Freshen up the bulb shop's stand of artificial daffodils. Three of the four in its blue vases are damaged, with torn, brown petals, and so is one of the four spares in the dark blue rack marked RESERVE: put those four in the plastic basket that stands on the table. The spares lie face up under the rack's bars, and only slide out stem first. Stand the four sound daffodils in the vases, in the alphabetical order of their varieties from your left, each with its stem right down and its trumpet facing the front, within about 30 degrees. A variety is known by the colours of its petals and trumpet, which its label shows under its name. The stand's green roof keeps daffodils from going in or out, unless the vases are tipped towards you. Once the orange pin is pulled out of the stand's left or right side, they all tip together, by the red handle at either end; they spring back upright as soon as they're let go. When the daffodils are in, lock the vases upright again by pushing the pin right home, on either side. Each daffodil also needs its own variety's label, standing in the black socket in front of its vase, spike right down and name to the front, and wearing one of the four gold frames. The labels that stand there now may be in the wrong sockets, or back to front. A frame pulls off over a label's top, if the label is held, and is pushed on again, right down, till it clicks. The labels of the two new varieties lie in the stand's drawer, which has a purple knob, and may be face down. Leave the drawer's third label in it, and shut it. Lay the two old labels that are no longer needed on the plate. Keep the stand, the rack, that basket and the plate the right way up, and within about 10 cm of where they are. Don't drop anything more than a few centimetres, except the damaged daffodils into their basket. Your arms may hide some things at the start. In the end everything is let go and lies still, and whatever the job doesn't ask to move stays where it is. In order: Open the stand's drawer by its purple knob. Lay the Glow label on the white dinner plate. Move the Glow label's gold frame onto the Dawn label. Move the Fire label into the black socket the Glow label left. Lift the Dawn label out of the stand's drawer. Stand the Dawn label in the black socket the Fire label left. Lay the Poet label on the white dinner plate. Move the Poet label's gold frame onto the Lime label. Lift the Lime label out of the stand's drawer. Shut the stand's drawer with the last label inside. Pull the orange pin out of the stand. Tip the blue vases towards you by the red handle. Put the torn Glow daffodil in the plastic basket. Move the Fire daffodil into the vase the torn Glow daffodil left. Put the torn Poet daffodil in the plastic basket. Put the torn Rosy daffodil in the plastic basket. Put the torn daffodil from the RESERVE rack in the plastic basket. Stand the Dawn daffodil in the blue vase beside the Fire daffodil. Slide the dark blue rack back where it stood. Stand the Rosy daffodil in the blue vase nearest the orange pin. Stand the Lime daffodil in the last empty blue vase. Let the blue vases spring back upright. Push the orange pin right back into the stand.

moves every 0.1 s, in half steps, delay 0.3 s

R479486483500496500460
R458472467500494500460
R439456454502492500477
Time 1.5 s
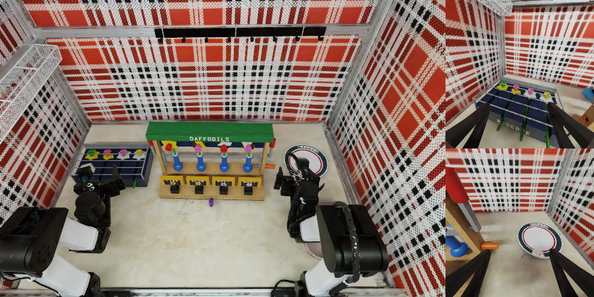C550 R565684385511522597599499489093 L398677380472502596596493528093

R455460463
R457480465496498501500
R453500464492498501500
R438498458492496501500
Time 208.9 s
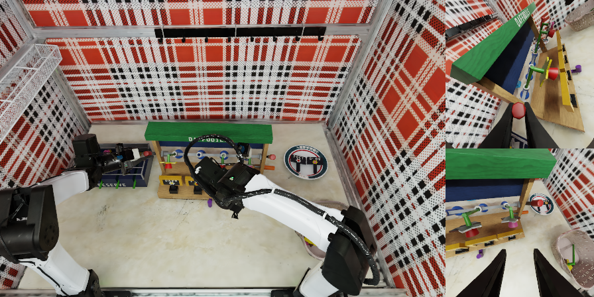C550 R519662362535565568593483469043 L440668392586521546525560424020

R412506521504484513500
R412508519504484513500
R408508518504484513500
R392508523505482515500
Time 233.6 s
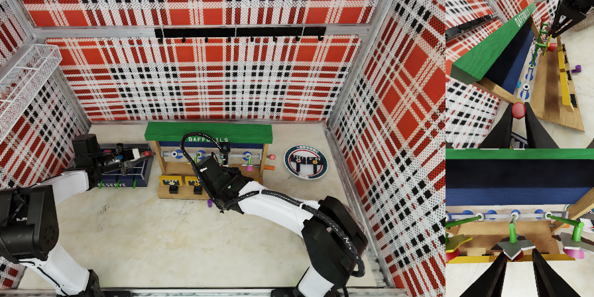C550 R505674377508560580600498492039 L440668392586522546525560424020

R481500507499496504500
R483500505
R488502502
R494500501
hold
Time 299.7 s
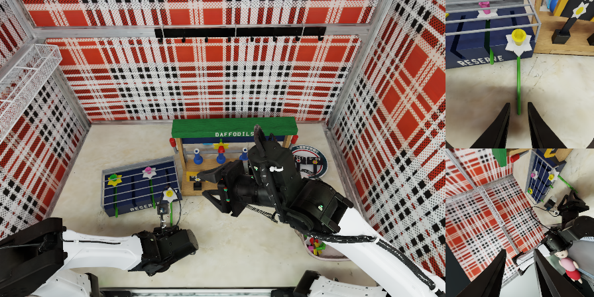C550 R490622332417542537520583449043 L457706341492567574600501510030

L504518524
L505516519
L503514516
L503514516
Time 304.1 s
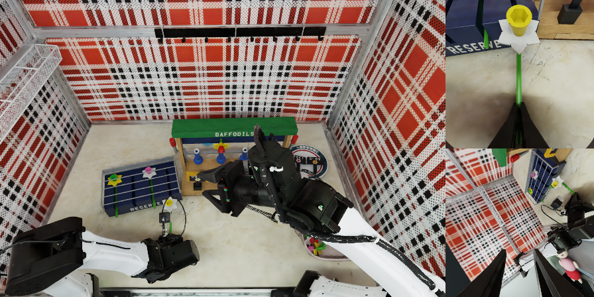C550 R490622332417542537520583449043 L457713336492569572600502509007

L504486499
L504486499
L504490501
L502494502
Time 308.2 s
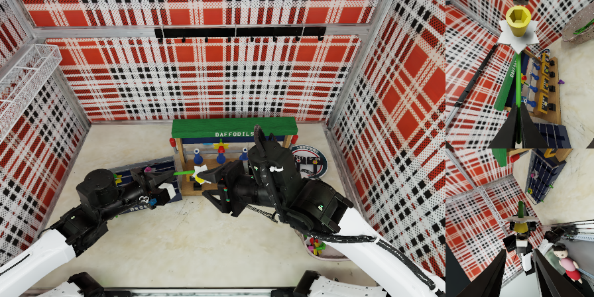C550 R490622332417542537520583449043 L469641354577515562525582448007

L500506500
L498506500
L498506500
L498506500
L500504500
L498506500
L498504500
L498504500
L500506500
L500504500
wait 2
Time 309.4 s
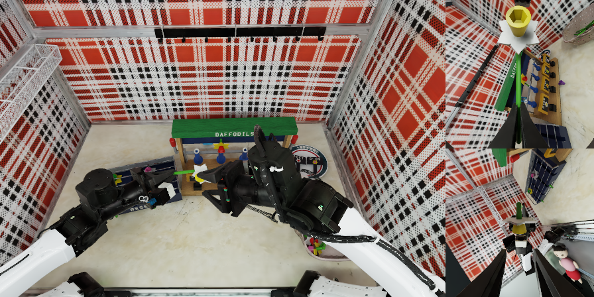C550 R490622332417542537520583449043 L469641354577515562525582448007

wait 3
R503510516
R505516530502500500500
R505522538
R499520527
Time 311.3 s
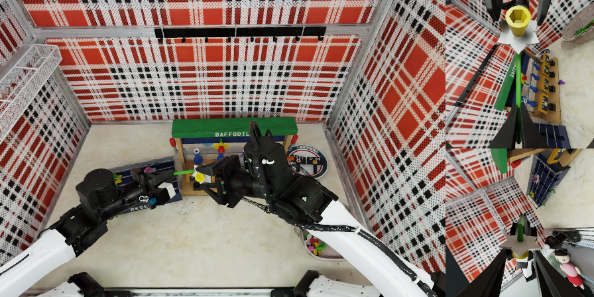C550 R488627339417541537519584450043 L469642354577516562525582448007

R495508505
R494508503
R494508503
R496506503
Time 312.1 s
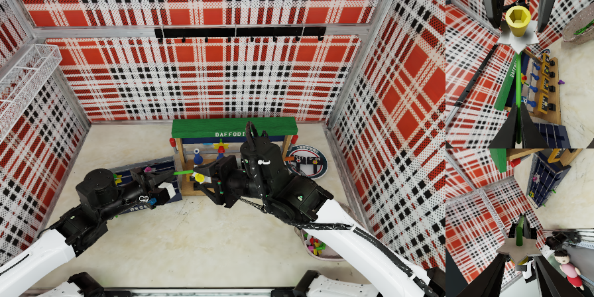C550 R487628340417541537519584450043 L469642354577516562525582448007

R500500498500498500460
R500500498500498500460
R500500498500498500477
R500500498500498500477
R500500498500498500477
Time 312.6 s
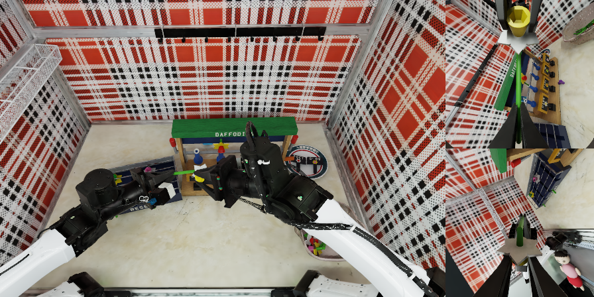C550 R487628340417541537519584450024 L469642354577516562525582448007

L500500500500500500524
L500500500500500500524
L500500500500500500518
hold
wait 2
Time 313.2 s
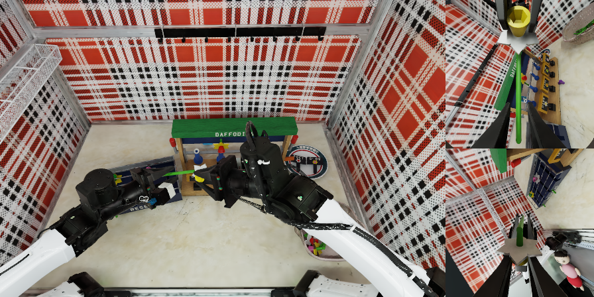C550 R487628340417541537520584450024 L469642354577516562525582448029

L471506497
L444512492
L424516481
L427524468496508503500
R491530532518504475490 L460524505478512504505
R482560562534510451490 L488524547460516503500
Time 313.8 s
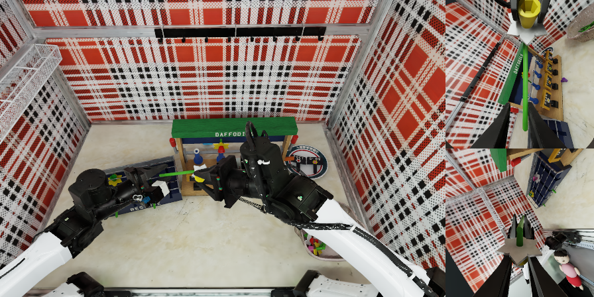C550 R487628340416541537519585451024 L461640354574513566529582450030

R476578585549510431490 L513530587445518499500
R481574589560510423490 L519536606438518496500
R490556585565506420490 L512546605437514491500
R498546582567504417490 L507540598441512486500
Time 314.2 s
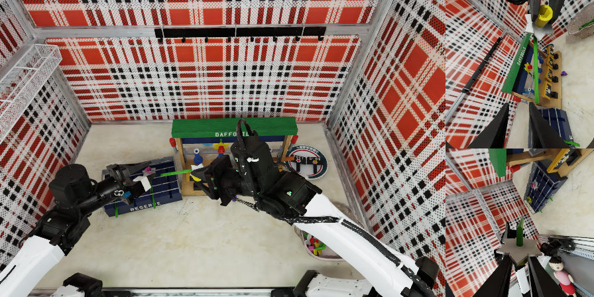C550 R483637346425552541535584458024 L455641362575522563528575440034

R501542577564500414490 L500550595442510484500
R504544572562498412490 L494564594442510482500
R507540564557496409490 L489576587442508482500
R508536557555494407490 L484582584444508479500
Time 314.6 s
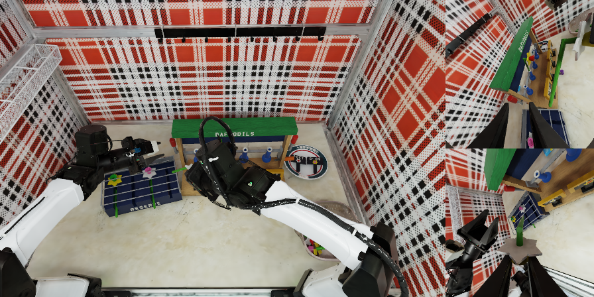C550 R479650357448564556568571482024 L455649384577536552529553420034

R507526552553494408490 L492556546458508483500
R508524545551494406490 L500528510473508486500
R512504534537498433490 L507504483484508491500
R512484524528502461490 L509492482493508493500
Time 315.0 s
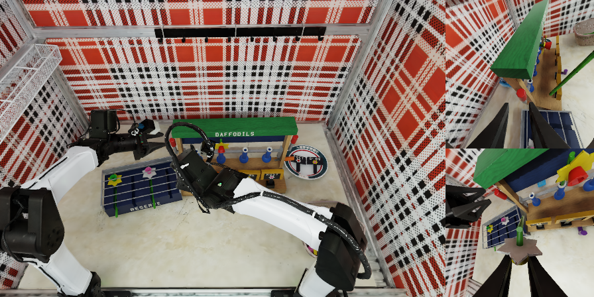C550 R478661364473567569593536501024 L451661401580543543533529410034

R515468518519504482490 L508492486495506495500
R510464512515506493490 L508494486495506495500
R506468509512506498490 L506494489497506494500
R503470508510506500490 L503494493
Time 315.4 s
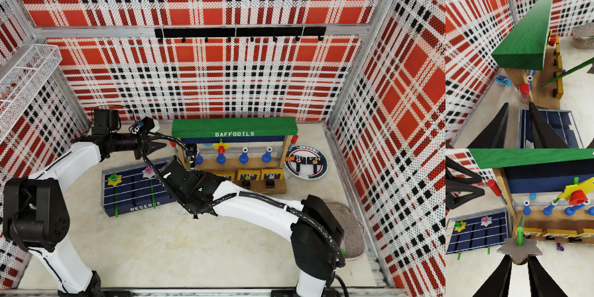C550 R478666367489564576599507508024 L452663400581543540532524408034

R501476504506504501490 L501496496
R502488500
R502494498
hold
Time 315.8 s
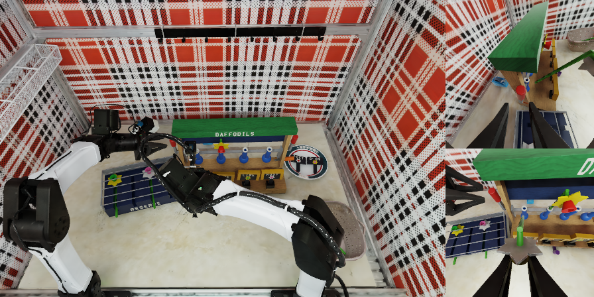C550 R479662369491561579600506507024 L453662399583541537530522407034

hold
hold
hold
hold
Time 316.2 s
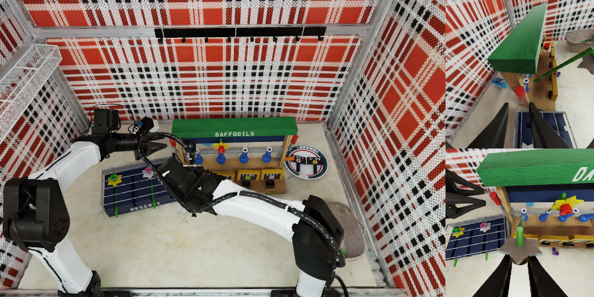C550 R479662369491560579600506507024 L453662399583541537530522407034

hold
hold
hold
hold
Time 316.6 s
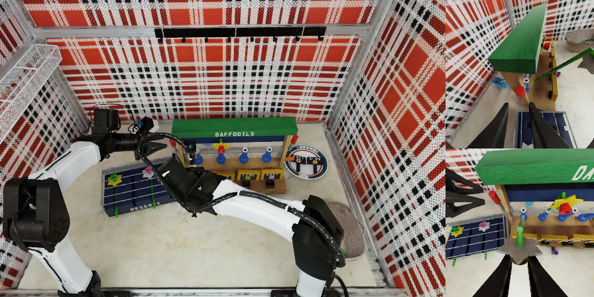C550 R479662368492560579600505507024 L452662399583541537530522407034

L513508504498502502500
L523516506496506501500
L530520509496508501500
L530528511494508501500
L533534504492508501500
L527526501492508501500
L525522502494508501500
L525520504496506501500
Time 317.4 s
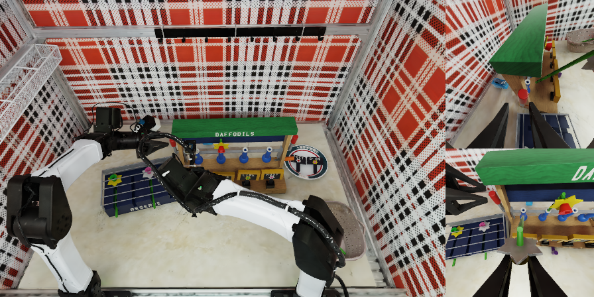C550 R479662368492560579600505507024 L455663401584541535529521407034

L529526503494508501500
L531528503494508501500
L525524504494506501500
L518520499496506501500
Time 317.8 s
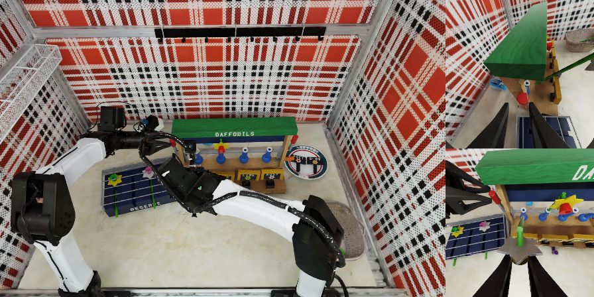C550 R479662368491561579600506507024 L457664401584542534527521406034

L514516498
L514516498
L514516500
L514516498
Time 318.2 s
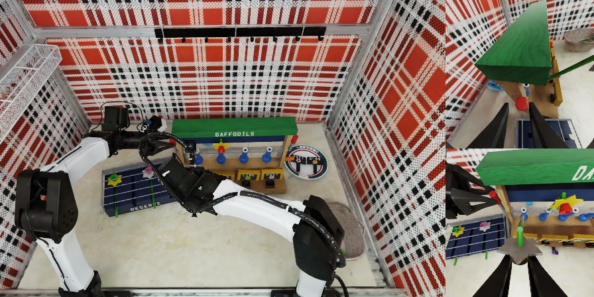C550 R479662368491561579600506507024 L458665402585542532526520406034

L512514498
L508510497
L504504497
hold
hold
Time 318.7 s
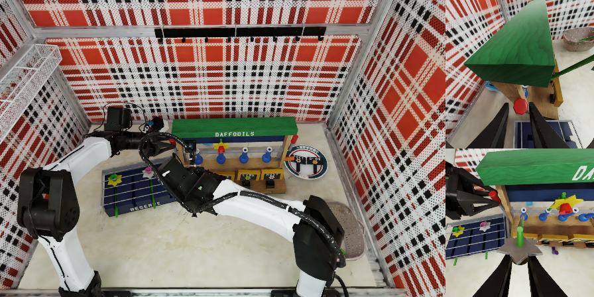C550 R479662368491561579600506507024 L459667402585543530524519405034

hold
L500500500500500500466
L500500502500500500466
L500500500500500500482
L500500500498498500482
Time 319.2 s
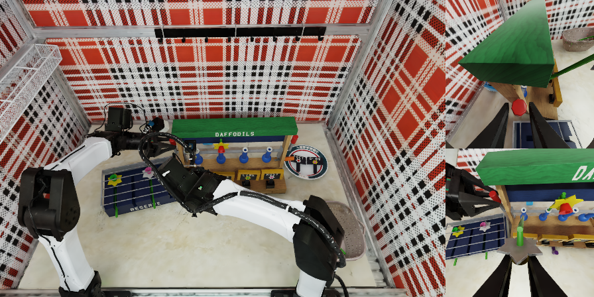C550 R479662368491561579600506507024 L460667402585543530524519405019

L500500500498498500482
L501502494512498500490
L500504486524498500490
L500508478536498500490
L500510476543498501490
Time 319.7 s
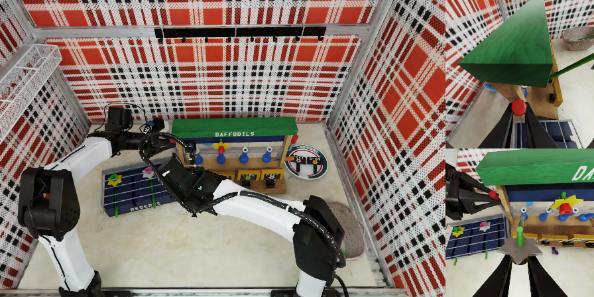C550 R479662368491561579600506507024 L460667402585543530523520405019

L501508482531498501490
L499508484529498501490
L499508482527498501490
L499510482529498503490
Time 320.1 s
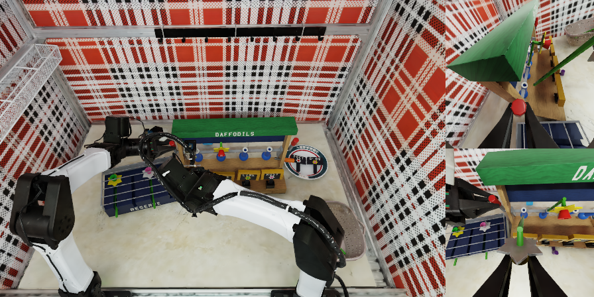C550 R479662368491561579600506507024 L460667399586536538524538410019

L501510482529498503490
L499512482531498503490
L501512482531498503490
L500510486523498502490
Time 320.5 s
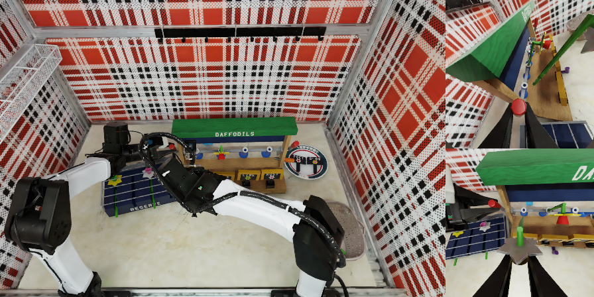C550 R479662368491561579600506507024 L460668397586531542523548416019

L500506490514498502490
L499504492509498503490
L499504492507498503490
L499504492505498503490
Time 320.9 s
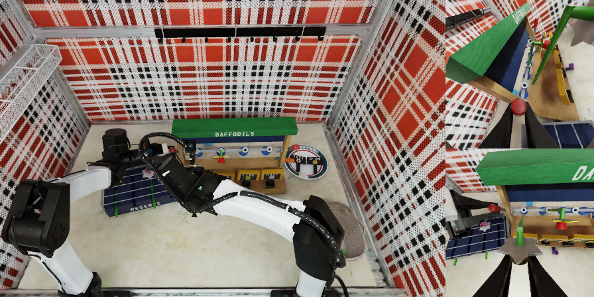C550 R479662368491561579600506507024 L460669395586526545523558422019

L499504492
L499504494
L499504494
L499504496
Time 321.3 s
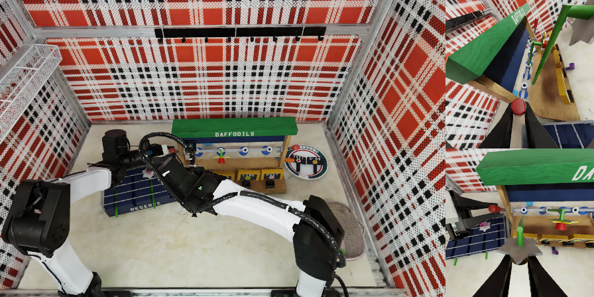C550 R479662368491561579600506507024 L460669395586525545523559423019

L499502496
hold
hold
hold
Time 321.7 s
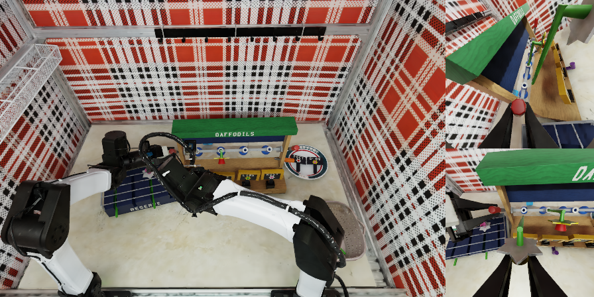C550 R479662368491561579600506507024 L460669395585525546524560423019

hold
hold
hold
R505490515
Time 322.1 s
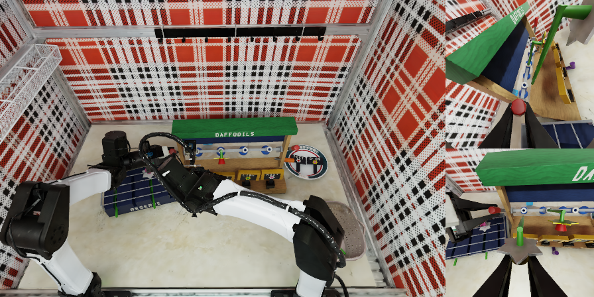C550 R479662368491561579600506507024 L460669395585526546524560423019

R511480529498498500490
R510482533
R511496530495498495490
R509512519494498491490
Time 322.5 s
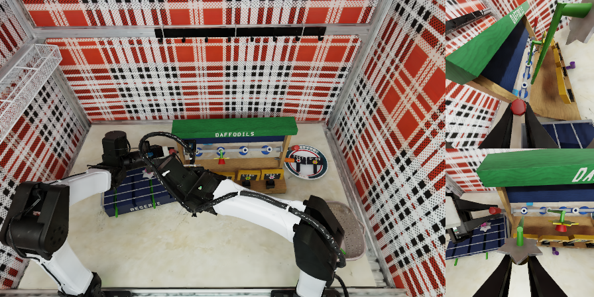C550 R478660369489560579599508507024 L460669395585526546523560423019

R502522514494498489490
R501534516492498489490
R503538518492500489490
R505540515492500487490
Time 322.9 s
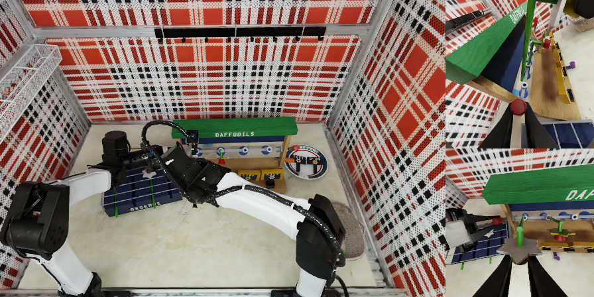C550 R479656372488559580599510507024 L460669395585526546523560423019

R504538511494500487490
R503534508494500489490
R503532508494500489490
R503532508494500489490
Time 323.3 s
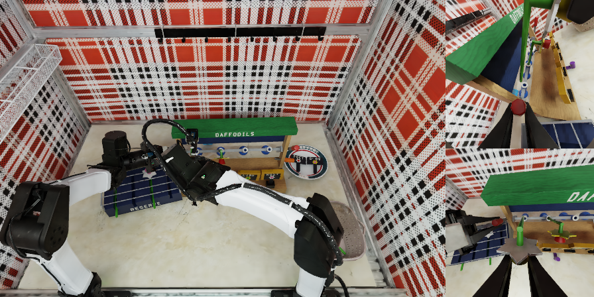C550 R479656374489560579599510507024 L460669395585526546523560423019

R503528508494500491490
R505520503497500494490
R502506502
hold
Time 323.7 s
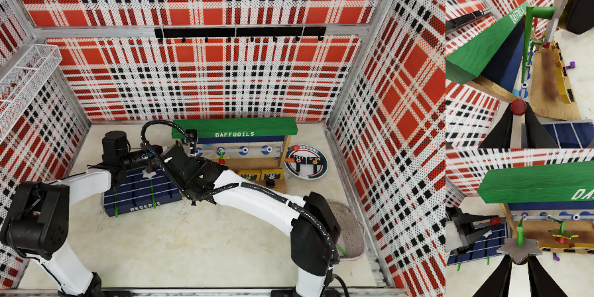C550 R479659374491562578600506507024 L460669395585526546523560423019

hold
R500504502
R499508506500500498490
R497512509
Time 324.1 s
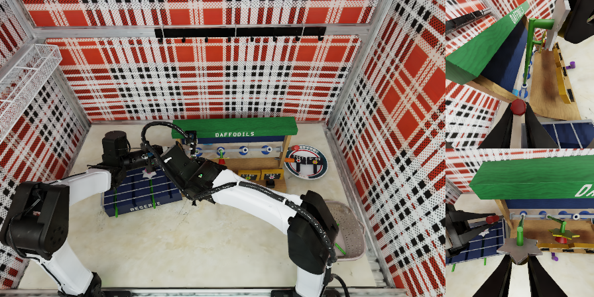C550 R479660375491562578600505507024 L460669395585526546523560423019

R496514511
R494514511498502498490
R492510512
R494512511
R497508507
R501502504
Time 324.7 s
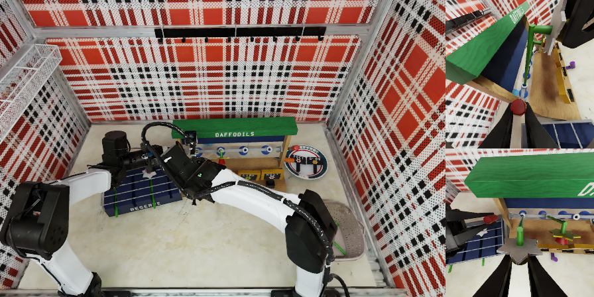C550 R479662376492563577600504507024 L460669395585526546523560423019

hold
hold
hold
hold
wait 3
